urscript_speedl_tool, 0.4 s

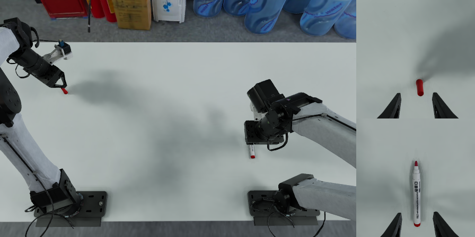R 248 667 270, 1 99 12, 100 -1 0, 45. L -418 659 481, 12 98 15, 82 -1 -57, 45. Camera 715, 1 89 46, 100 -1 0

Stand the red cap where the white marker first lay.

speedl(in_tool([0.012, 0.001, -0.071, 0.00, 0.00, 0.00]), a=5) # right
rq_move(133) # right
speedl(in_tool([0.014, -0.001, -0.069, 0.00, 0.00, 0.00]), a=5) # left
rq_move(134) # left
